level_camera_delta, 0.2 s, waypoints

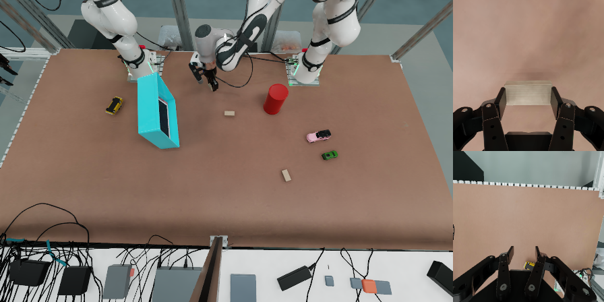R -941 630 545, 0 100 0, -1 0 100, 55. L -81 872 705, 2 100 3, -47 -2 88, 59. Camera 931, 1 95 32, 100 -1 0

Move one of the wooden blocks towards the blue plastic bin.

R499499499500500500499 L521500457497523504460
